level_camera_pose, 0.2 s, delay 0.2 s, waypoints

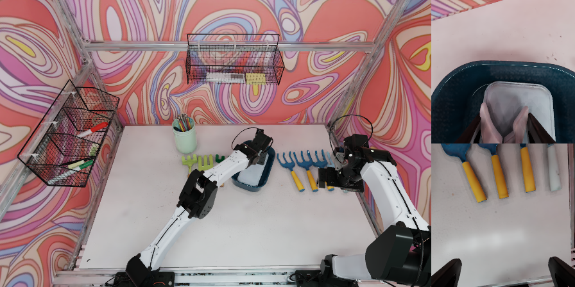R 419 723 404, 4 97 22, 99 0 -17, 96. L 182 842 635, 23 74 63, 93 2 -36, 48. Camera 899, 0 77 64, 100 0 0
R605681351504597522599500483096 L545711409523574563593502464048

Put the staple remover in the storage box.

R605681351504597523599500484096 L550709410528570566592500461005
